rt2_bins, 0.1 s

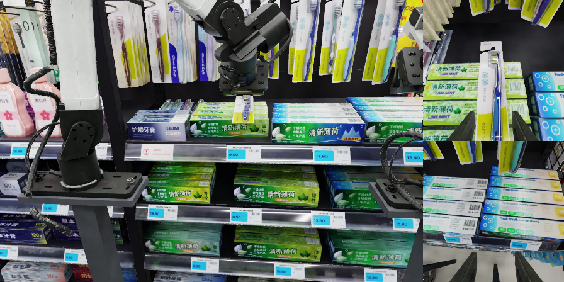R 165 -284 135, 78 6 -62, 8 -100 -1, 42. L 286 21 102, 78 -1 -62, -1 -100 -1, 42. Camera -427 1 281, 91 14 -40, 13 -99 -5

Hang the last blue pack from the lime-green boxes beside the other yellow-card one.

0 128 128 128 129 128 128 142 128 128 128 128 128 128 140
